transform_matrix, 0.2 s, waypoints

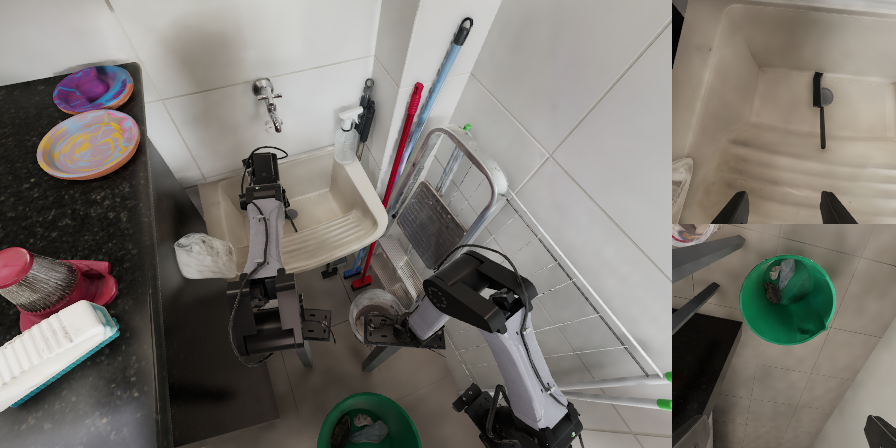R -202 -279 267, -8 11 -99, -79 -61 -1, 92. L 279 246 363, 50 30 -82, 52 -85 1, 43. Camera -182 39 1055, 51 1 -86, 6 -100 2
right matrix: 0.607 -0.791 -0.077 -0.202 -0.783 -0.612 0.111 -0.279 -0.135 -0.007 -0.991 0.267; gripper: 0.092
left matrix: 0.692 0.525 0.496 0.279 0.433 -0.851 0.297 0.246 0.578 0.009 -0.816 0.363; gripper: 0.043

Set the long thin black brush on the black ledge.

left matrix: 0.706 0.501 0.501 0.301 0.443 -0.864 0.239 0.236 0.553 0.053 -0.832 0.324; gripper: 0.042
